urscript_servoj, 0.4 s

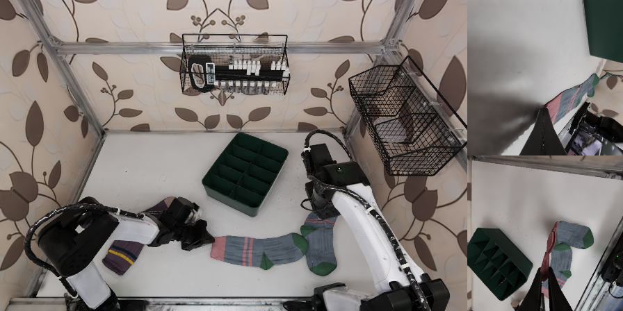R joints 12 71 73 -77 16 88, 241 -302 217, 28 -21 -94, -94 -24 -23, 9. L joints -39 99 34 10 27 -57, 224 27 12, 11 -67 -74, 12 -73 68, 0. Camera -139 -60 892, 64 1 -77, 1 -100 -1
servoj([0.2134, 1.2432, 1.2663, -1.3502, 0.2738, 1.5393]) # right
rq_move(232) # right
servoj([-0.6872, 1.7341, 0.5988, 0.1679, 0.4628, -0.9925]) # left
rq_move(255) # left

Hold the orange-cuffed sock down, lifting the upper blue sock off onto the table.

servoj([0.0767, 1.3540, 1.2057, -1.0695, 0.2364, 1.4418]) # right
rq_move(255) # right
servoj([-0.6876, 1.7361, 0.6025, 0.1370, 0.4576, -0.9893]) # left
